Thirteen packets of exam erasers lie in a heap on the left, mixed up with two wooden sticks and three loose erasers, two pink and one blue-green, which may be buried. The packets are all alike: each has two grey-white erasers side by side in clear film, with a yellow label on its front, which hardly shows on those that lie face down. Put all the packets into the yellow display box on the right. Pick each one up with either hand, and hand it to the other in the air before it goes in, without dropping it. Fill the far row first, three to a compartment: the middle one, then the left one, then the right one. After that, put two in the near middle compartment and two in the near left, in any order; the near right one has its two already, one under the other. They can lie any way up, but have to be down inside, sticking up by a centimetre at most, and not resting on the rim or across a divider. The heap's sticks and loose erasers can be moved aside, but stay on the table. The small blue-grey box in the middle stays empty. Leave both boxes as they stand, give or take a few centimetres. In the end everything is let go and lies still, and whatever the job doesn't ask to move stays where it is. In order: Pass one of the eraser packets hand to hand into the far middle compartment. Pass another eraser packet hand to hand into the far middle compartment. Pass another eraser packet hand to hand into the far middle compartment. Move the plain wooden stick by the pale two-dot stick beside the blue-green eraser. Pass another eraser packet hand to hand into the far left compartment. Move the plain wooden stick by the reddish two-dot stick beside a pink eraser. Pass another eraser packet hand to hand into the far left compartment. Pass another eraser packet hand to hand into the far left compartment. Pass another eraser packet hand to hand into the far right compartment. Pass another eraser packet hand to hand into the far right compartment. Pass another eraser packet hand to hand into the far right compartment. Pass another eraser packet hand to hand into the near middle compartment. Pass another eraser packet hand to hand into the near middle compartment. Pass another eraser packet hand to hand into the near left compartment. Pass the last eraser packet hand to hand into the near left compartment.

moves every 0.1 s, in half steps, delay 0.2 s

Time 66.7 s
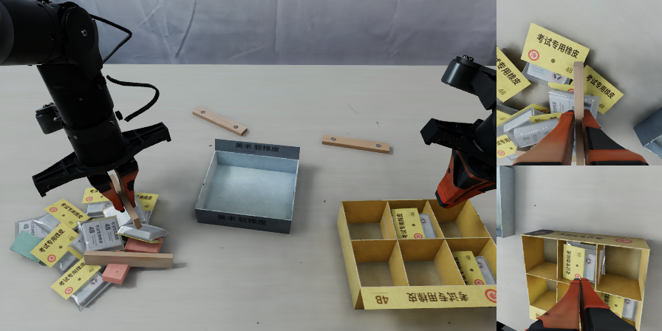C545 R556598335464593499593536500000 L458611342510599493585495552007

R494504494
R495504496
R495504496
R496504497
hold
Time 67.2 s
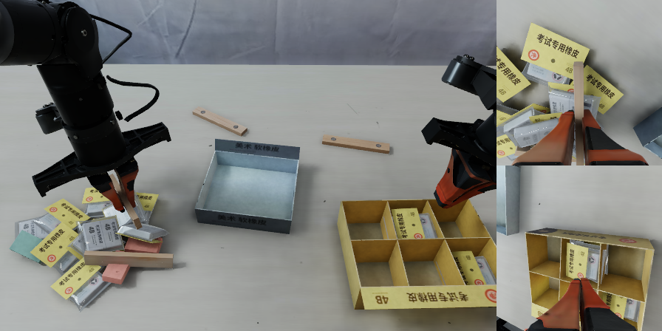C545 R555597335462592499592538501000 L458611342510599493585495552007

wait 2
L486468491504500500493
L473436483507498501493
L452434469506498503493
L434448460504498507493
L426466455500500509493
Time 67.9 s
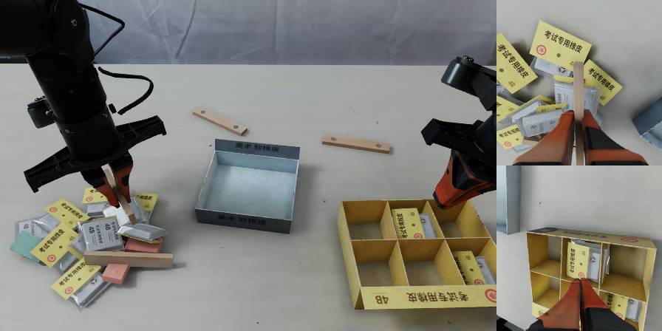C545 R555598335461592498592539501000 L457606341511599495585493553007

L423486453501502511493
L420496452503502510493
L424502454505502509493
L424512459508502507493
L426520462508502507493
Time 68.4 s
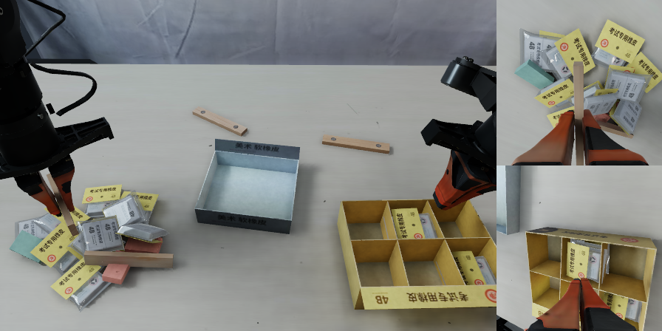C545 R555598335461592498592539501000 L442600331506600494585498553007

L429524465508502507493
L436532468508502507493
L446538475507504505493
L453538480506504506493
L462532484506504506493
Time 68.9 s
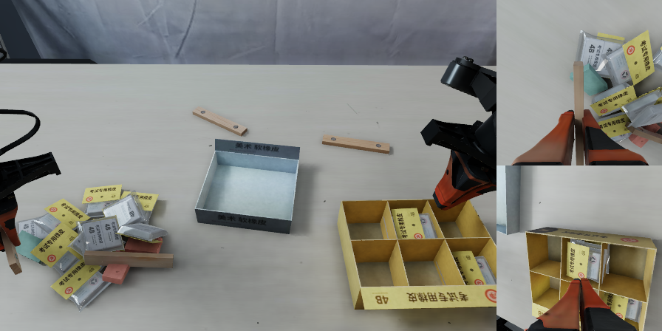C545 R555598335461592498592539501000 L428605323502600496585500553007

L476518493506502503493
L485518497505502502493
L488518499
L490520498
L491522496
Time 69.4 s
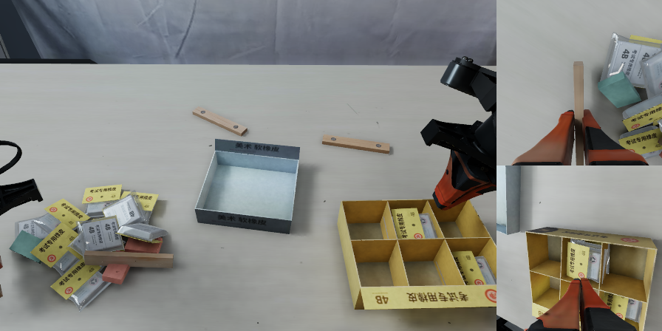C545 R555598335461592498592539501000 L423611320500600498585501552007

L491524496
L491524496
L493524495
L494520497
L495514496
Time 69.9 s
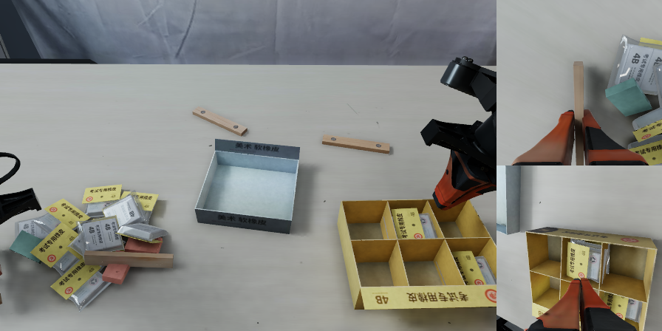C545 R555598335461592498592539501000 L421614319500600499585500552007

L496510497
L496508497
L496506497
L496506497
L496506497
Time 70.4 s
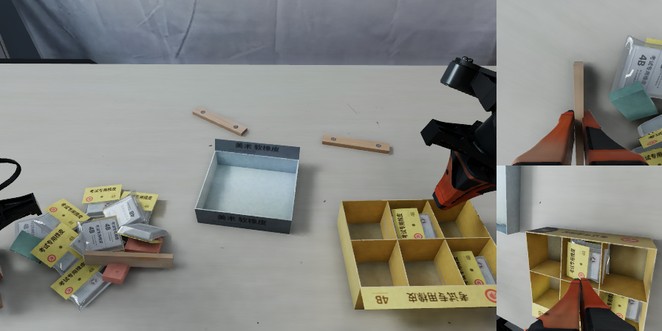C545 R555598335461592498592539501000 L421616319500600499585500552007

L498504496
L499502498
hold
hold
hold
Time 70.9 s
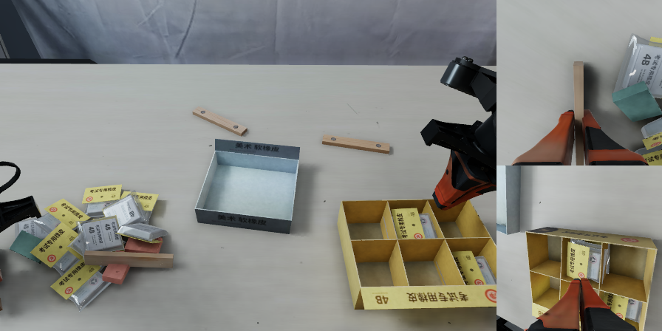C545 R555598335461592498592539501000 L421617319500600499585500552007

L500500500500500500540
L500498500500500500540
L508462507500500500540
L519426515500500500532
L526422520501516502518
L530432523502532504507
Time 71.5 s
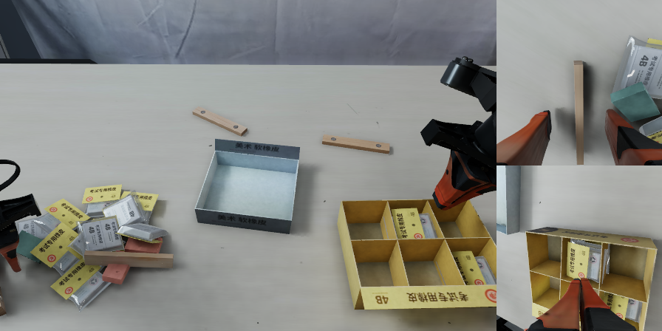C545 R555598335461592498592539501000 L421615320500600500585500552057

L535450522502542504500
L535458524502548504500
L539462527502550504500
L540466529500550504500
L540472529500548504500
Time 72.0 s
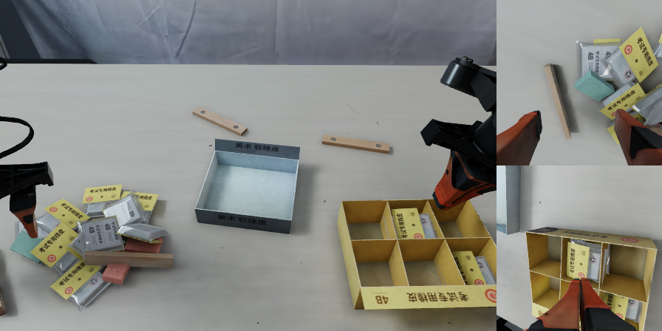C545 R555598335461592498592539501000 L426604325499600501595501532069

L542478528497548504500
L539482527497548504500
L538484525497546504500
L527488517499534503500
L524490515499532503500
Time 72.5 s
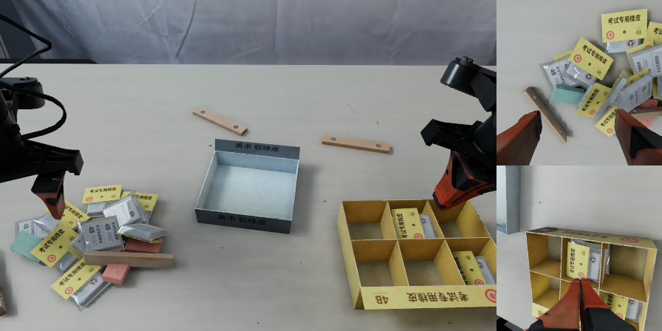C545 R555598335461592498592539501000 L433600332498600502600502499069

L523490513500530504500
L523490513500530504500
L518492508499522503500
L515492508499522503500
L515494508499526503500
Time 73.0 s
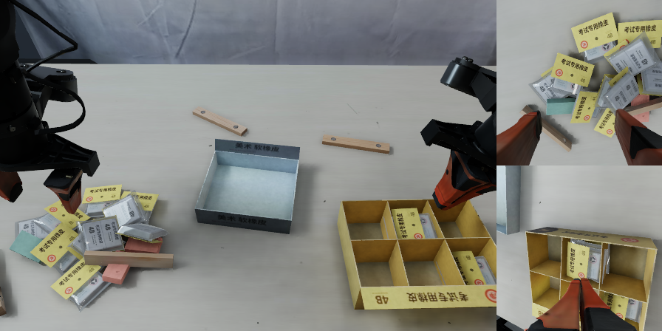C545 R555598335461592498592539501000 L437599335496600503597504478069

L516492509499532503500
L516492509500538504500
L515492508500544504500
L511494503499532503500
L508494502499518503500
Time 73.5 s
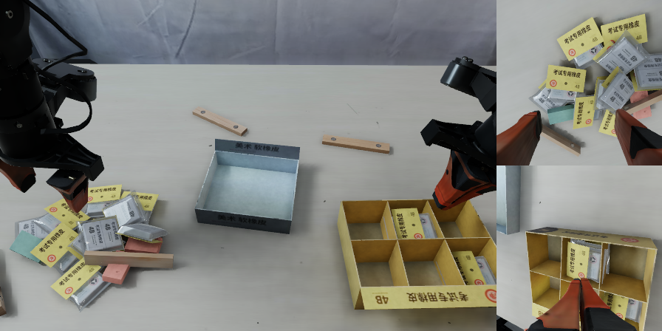C545 R555598335461592498592539501000 L439599337496600503591505459069

L505494502499506503500
L505494502
L506494499
L506494499
L504496500
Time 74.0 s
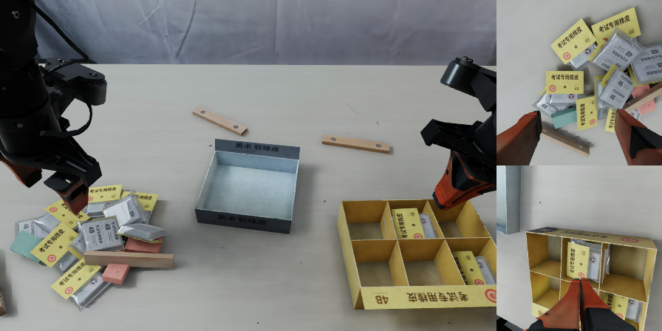C545 R555598335461592498592539501000 L439598338495600503586506450069

L503496501
hold
hold
hold
hold
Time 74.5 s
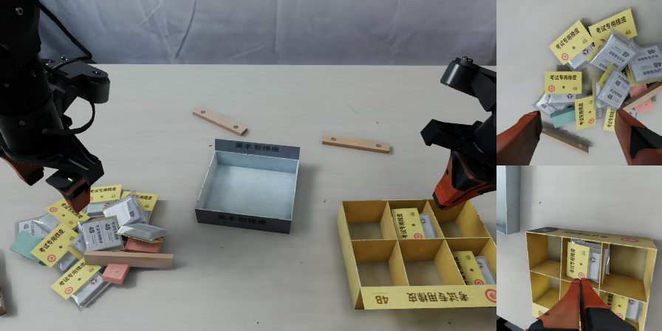C545 R555598335461592498592539501000 L440598338494600503586507449069

L490524515495500503490
L479546529489502506490
L475548529488502507495
L476550519488500507500
L480546509489500506500
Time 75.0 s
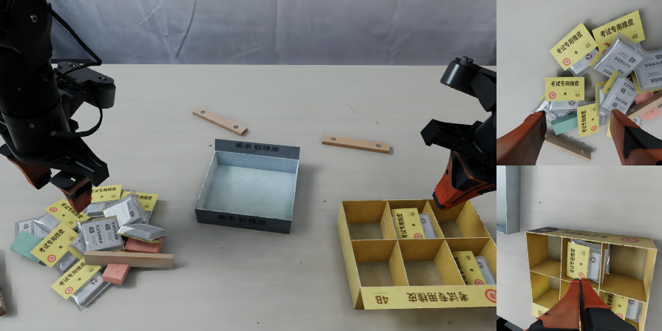C545 R555598335461592498592539501000 L439602340493600500586506449060

L484544504488500504500
L488536502492500502500
L488530504494500501500
L490524503
L491520505498500501500
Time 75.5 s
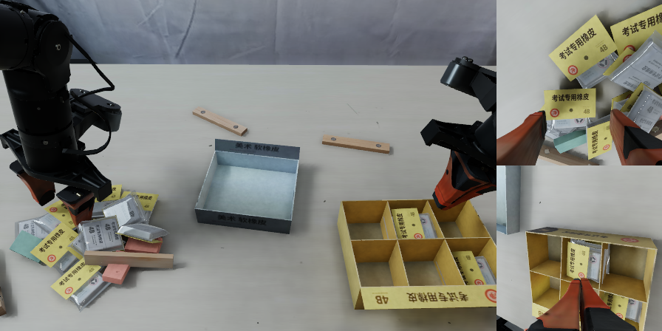C545 R555598335461592498592539501000 L437611341489599491585505448060

L491518505498500501500
L493520504
L492524502496500500500
L492524502
L491524500
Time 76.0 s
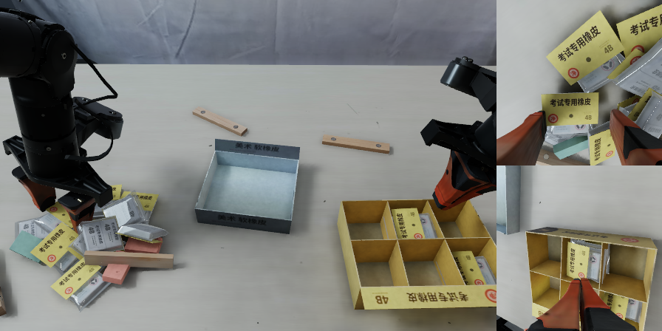C545 R555598335461592498592539501000 L436614341488599489585505448060

L492518498
L493508499
L496504500
L496504500
L495504498
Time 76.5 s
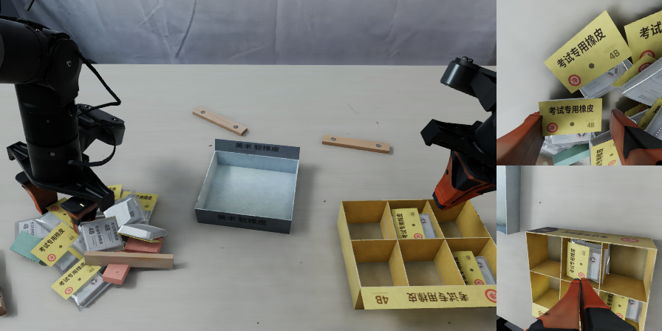C545 R555598335461592498592539501000 L436616341487598487585504448060

L497502499
hold
hold
hold
L500500500500500500460
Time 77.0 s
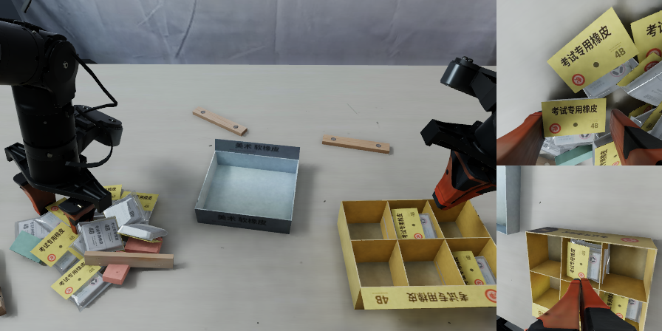C545 R555598335461592498592539501000 L435617341488598487585504448060

L500500500500500500460
L500500500500500500460
L500500500500500500460
L502500499500500500460
L502500499500500500460
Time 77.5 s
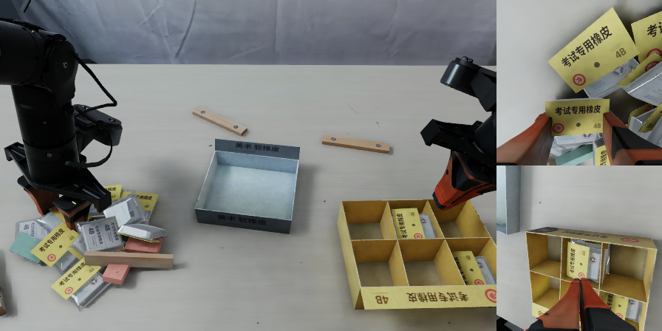C545 R555598335461592498592539501000 L435617341488598487585504448044

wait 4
R485496497502500504540 L508472498505494497490
R468492495506500506540 L514444497512488493490
R456490494507500510528 L522438495514474488490
R451486497511500512508 L526442493512462484490
R451484501514500513500 L530456489507456483490
R453484500514500513500 L531462486503454480490
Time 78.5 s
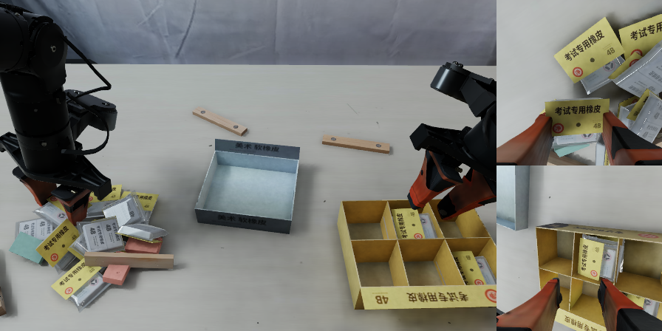C545 R550598333458591498591542501039 L437611341492599493589504455043

R453484500514500513500 L533464485501454481490
R453484500514500513500 L535464486501452481490
R452484499511500512500 L539466484499452480490
R450484499511500512500 L541468483497452481490
R450484499511500512500 L543470484494454480490
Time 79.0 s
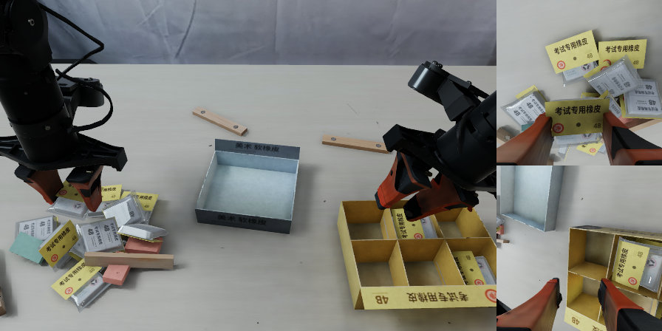C545 R540596331449586503586550504039 L444605339506600495599494484043

R453486500511502512500 L545470483492454481490
R453484500511502512500 L549470481492454481490
R452484499510502510500 L549472481494454480490
R452484499510502510500 L552474479494456480490
R452484499510502510500 L556474482494456480490
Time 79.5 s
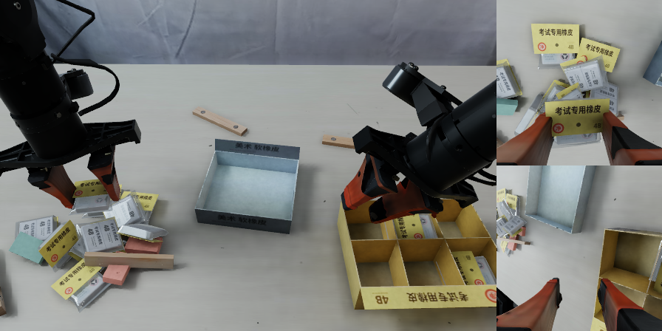C545 R530595330443582506582557506039 L452601336518598496598483514043

R453482500508502511500 L558474485494456480490
R453482500508504511500 L557476488495456478490
R453482500508504511500 L557476488493456479490
R453482498508504511500 L555476489493456479490
R453480498508504511500 L554476487491456480490
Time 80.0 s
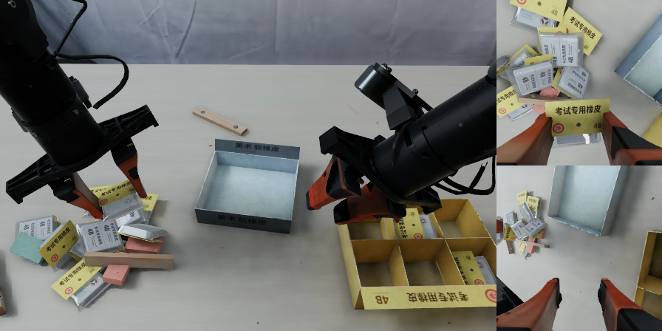C545 R519593329437577509577563506039 L463597331532595498584473547043

R453480498508504511500 L554476487491456480490
R454478499508504511500 L554476487491456478490
R454476499507504512500 L552478488488458477490
R454474499507506512500 L549478490488458477490
R454474499507506512500 L549476490488458477490
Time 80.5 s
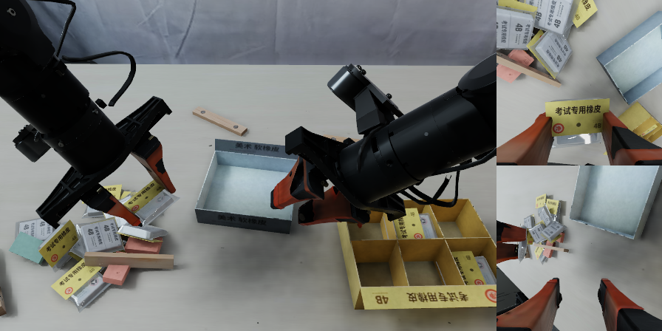C545 R509591328431572513573568506039 L474594328543590502562469572043

R456470498507506512500 L547476491486458478490
R456468498505508513500 L545476492485460476490
R461464498505508513500 L541476492483460477490
R463460499504508512500 L539476493483460477490
R478468501502506508500 L541470492483464477490
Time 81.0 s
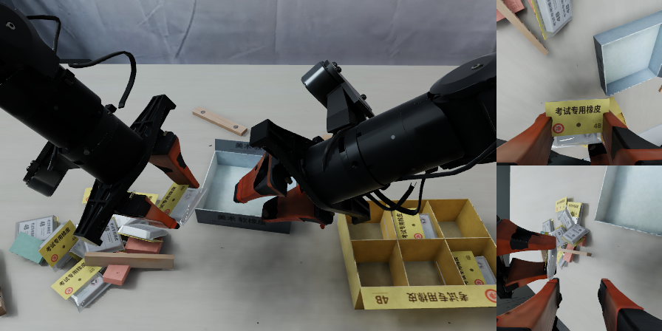C545 R499588326426565517567574504039 L483592326553584507533471590043

R488478504503504505500 L541468492487468480490
R495482507 L533472494490478485490
R498482508505502502500 L528474494495488491490
R498484508 L525474496500496496490
R499484507 L525474496
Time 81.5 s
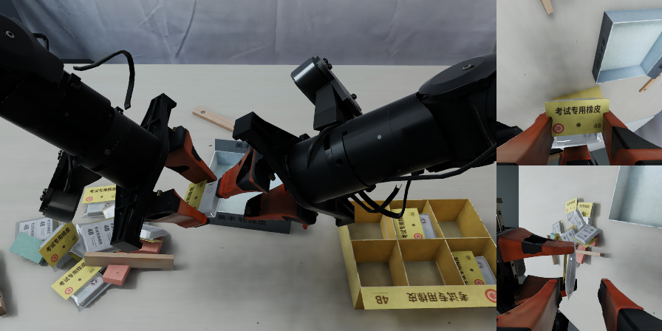C545 R496585326424563518564577502039 L489588325560579511510479597043

R498486505 L522472499
R499492503 L521472500
R499496503 L521472500
L521472500
L516476500
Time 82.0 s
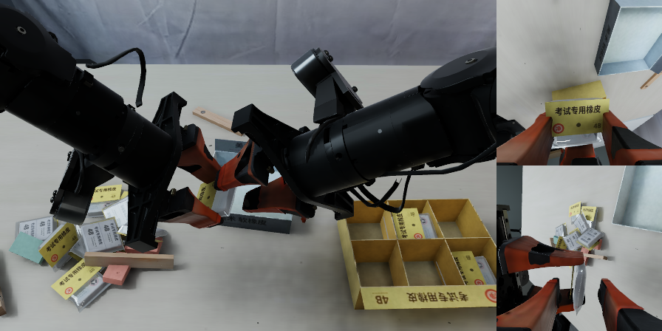C545 R495583326424562520564577503039 L493586324561579511508481598043

L511478503
L508482502
L506482503
L506482503
L506482503
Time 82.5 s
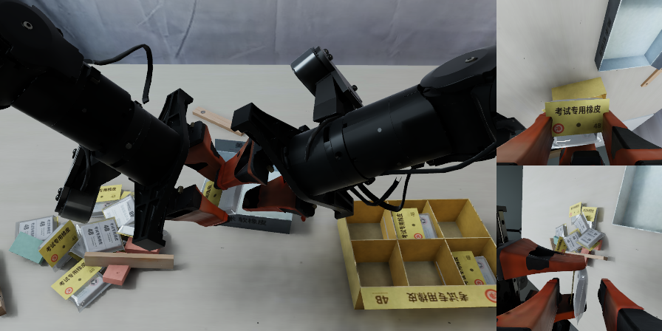C545 R495583327424562520564577503039 L495585323561579511508481598043

L506486503
L504492503
L501496502
hold
hold
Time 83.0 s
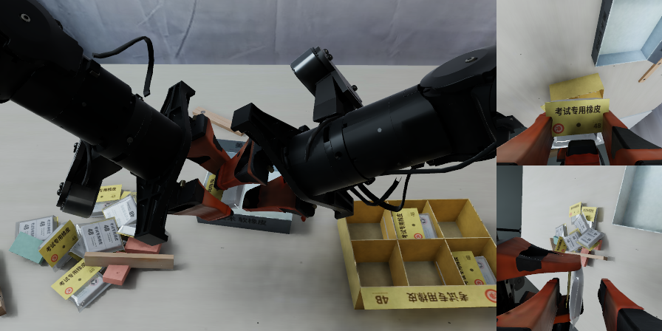C545 R495583327424562520564577503039 L495583324561578512508479597043

hold
R500500500500500500461
R500500500500500500461
R500500500500500500476
R504504500500500500492
R504504500502498499494
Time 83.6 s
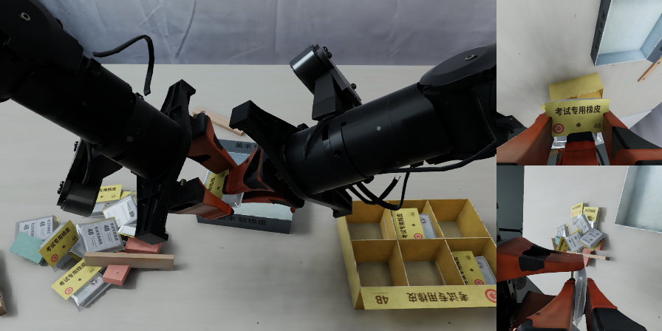C545 R495583327424562520563577503008 L495583324562578512508478597043

R504504500502498499494
R504504498502498499494
R504504498
R504504498
R502504499
R502504499
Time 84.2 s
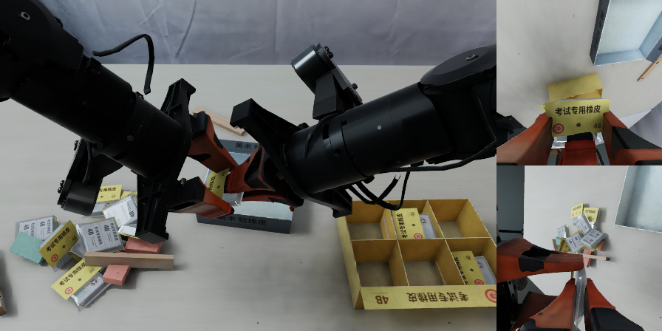C545 R495582327424561520563578502007 L496583324562578513508478597043

R502504499
R501504497
R501504497
R501504497
hold
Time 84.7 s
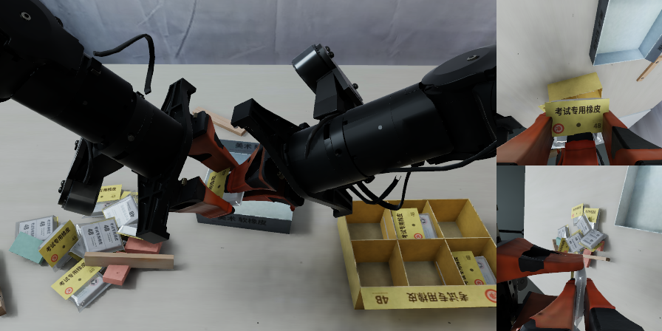C545 R495582327424561521563578503006 L496583324562578513508477597043

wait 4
L499502498500500500539
L499502498500500500539
R518494500 L469506505497498504532
R539482509497508499495 L440510511495498507512
R540472511496510502494 L432510513496498509500
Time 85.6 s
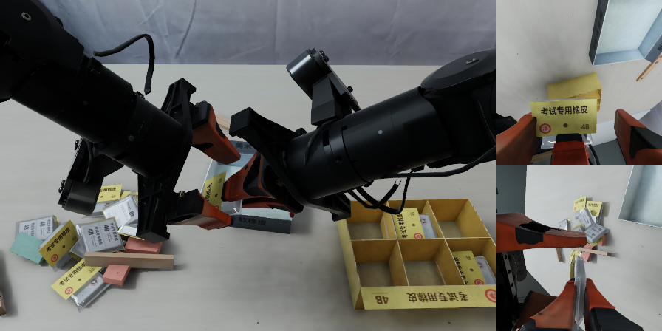C545 R495583324423562517563577507007 L495583324561578513508478597074

R547468507494504501493 L425514522496498514500
R556472504490498498493 L423516525495496516500
R564474505491496496493 L423516530496496518500
R565480511491496491493 L423522534495494521500
R565488520490498490493 L422528537491494521500
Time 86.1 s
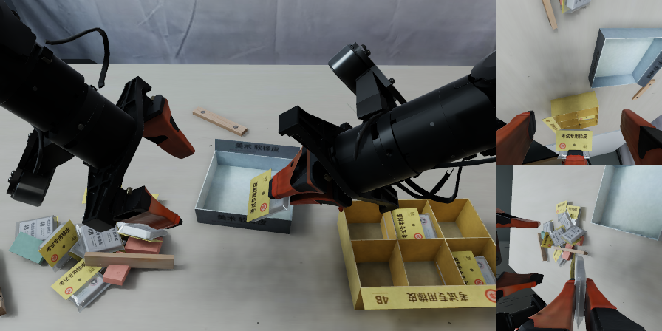C545 R508584326428567517569572508008 L481584328556582511507483598081

R561494522490498490493 L425528538491492521500
R561508524486500487493 L426530539491490521500
R561518524484500483493 L424530540490490524500
R557520526484502483493 L426530539492490523500
R547522525484504483493 L433530536490488524500
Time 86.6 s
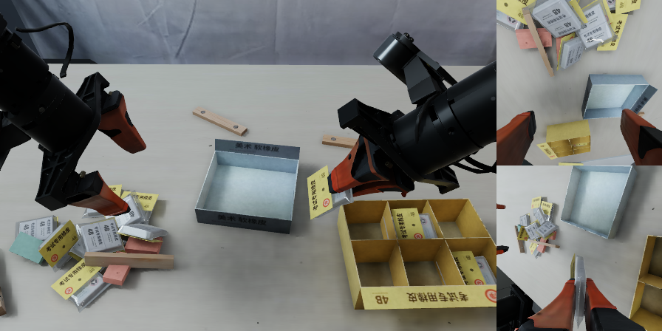C545 R524586330436576511577563510008 L466589334543590508504489599081

R537520523484506483493 L444530532492488523500
R529518521485508485493 L455526526492488520500
R524514519487508489493 L462522522493490517500
R510502515491508496493 L474516516495494512500
R504502512491510496493 L482516512494494510500
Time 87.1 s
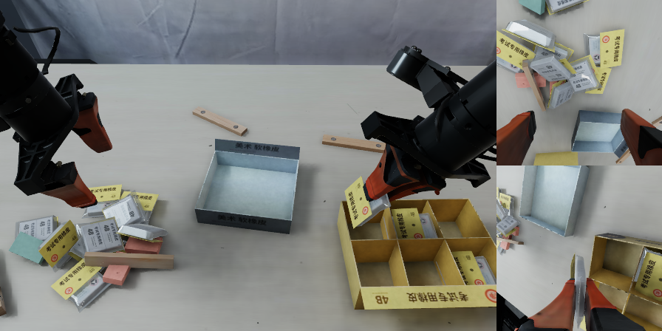C545 R535593333449586503586551509008 L455594340529596505498495600081

R499502512491510496493 L485516510495494512500
R498504510490512494493 L488514511495492512500
R494504510491510496493 L488514511497492511500
R494502510491510496493 L491514509497494511500
R493502513491510496493 L495514507497496511500
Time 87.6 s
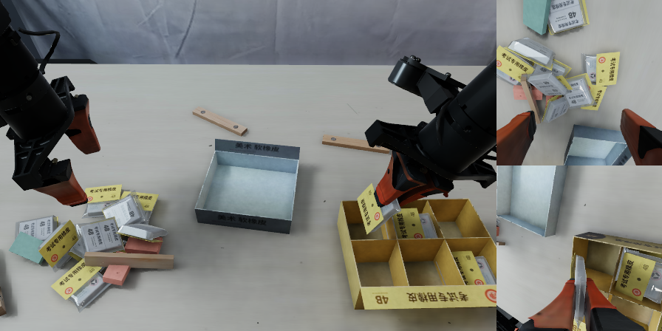C545 R538597334455589500589545507008 L451596342522598503492499600081

R492500511493510495493 L495514507496496509500
R489496508495510498493 L497512506497498506500
R486492508495510503493 L500510504
R486488508496510505493 L502508504
R484488508497510504493 L504506503
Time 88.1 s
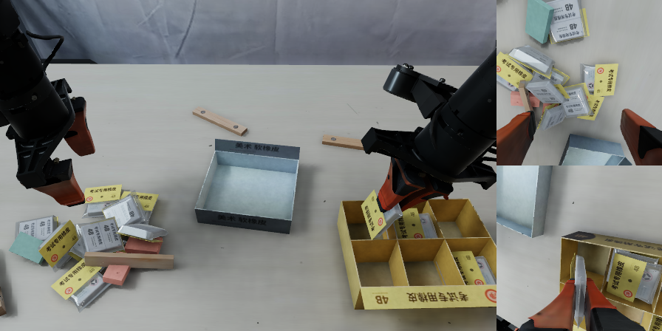C545 R540600335460592497592540506008 L449597343517599501488501599081

R484486508497510504493 L502506504
R484486508497510504493 L503506505
R488488507497508504493 L502504504
R492492502497506504493 L501504502
R494496501
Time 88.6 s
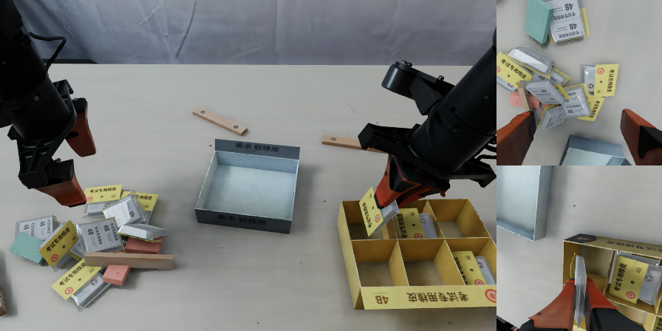C545 R539599336460592498592540503008 L449598343516599501488501599081

R496498500
hold
hold
hold
hold
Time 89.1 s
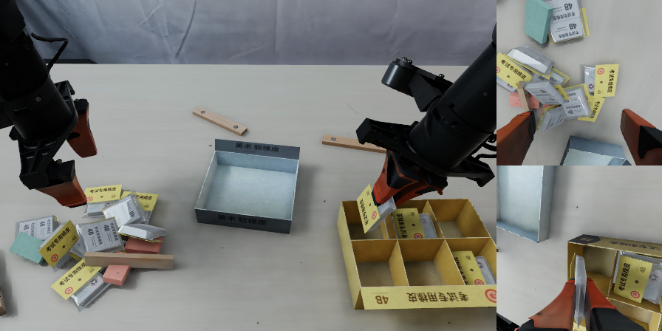C545 R538598336459591498591541501008 L449598343516599500489501599081

R499512498 L515504474494502501460
R497524499 L529508448487504500460
R497526499 L532508440484504500463
R500534500 L534512432481502499482
R501538502 L535520429479502500493
R501540502 L536524431479502500500
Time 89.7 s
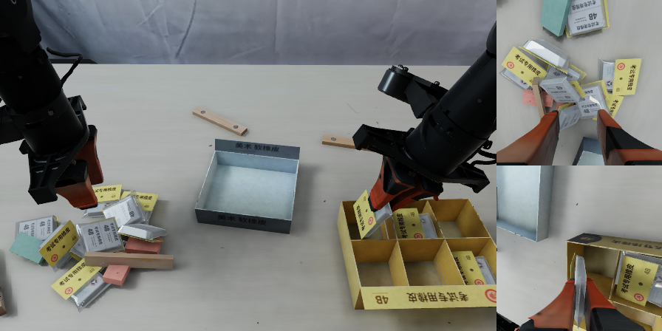C545 R537601335458591496591542500008 L453600337515599494491507599033

R498540501 L529530444481502499500
R498532501 L521532459486500499500
R498528501 L516534471488500499500
R500522500 L514530479493500499500
R500520500 L510526485
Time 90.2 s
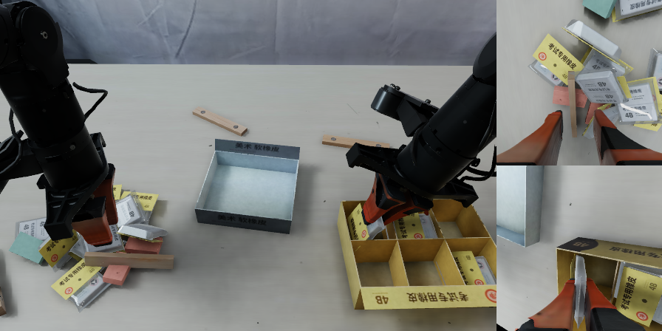C545 R537607335458591496591542500008 L458605327514598483494518598029

R500516500 L508522489
R500516500 L506522490
R500516500 L506520490
R500514500 L507520492
R500514500 L507520492
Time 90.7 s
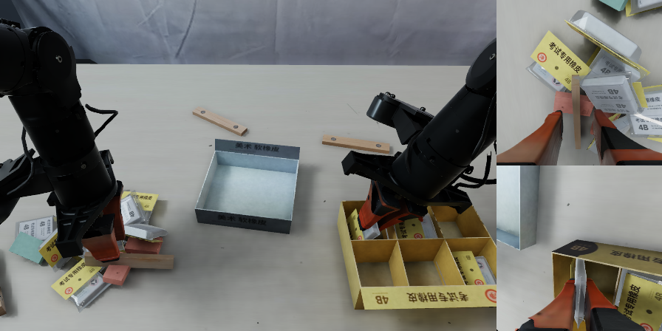C545 R536610335458591497591542500008 L460610325513597482494519598029

R500512500 L507516492
R502510499 L504510491
R504508500 L502506492
R504508500 L502506492
R504506500 L502506492
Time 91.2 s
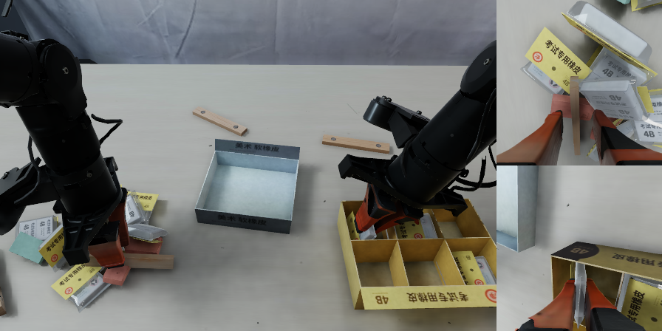C545 R535611335458591497591542500008 L461613325513597482493519598029

R504506500 L501506493
R504506500 L501504493
R502504499 L500502496
L498502496
hold
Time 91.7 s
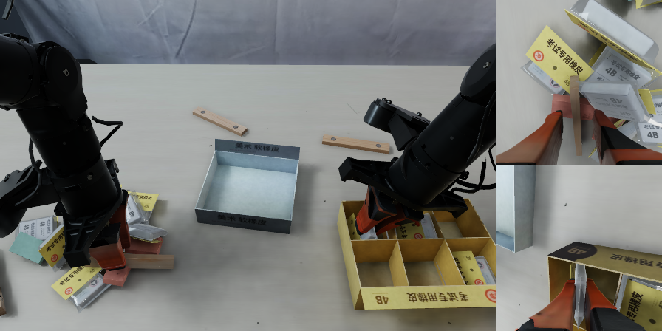C545 R535612335459591497591542501008 L461613324514597482493520598029

hold
hold
R500498500500500500514 L500500500498498501471
R501496502500500500511 L500500500498498501471
R507484501500500500507 L500498500500498500486
R513472500 L501496502500500500494
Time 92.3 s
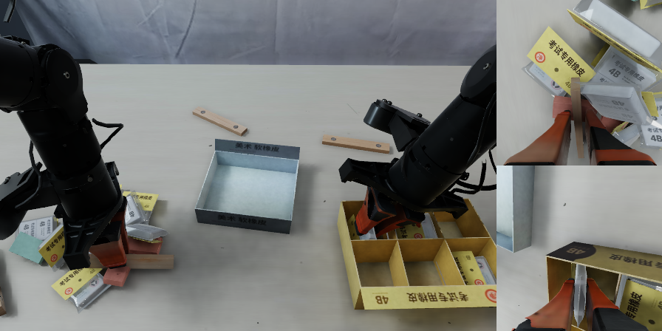C545 R536612335459591497591541501014 L461614324514597481493520598010

R517460502 L501498502500500500494
R519454501 L501496502500500500494
R517456502
R516462500
R514468501
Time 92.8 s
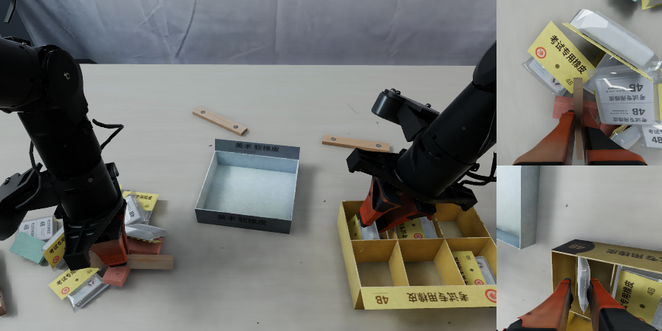C545 R537608335458591498591542501018 L461614324514597480493521598006

R513470500
R513472500
R512472501
R513472502
R510478502
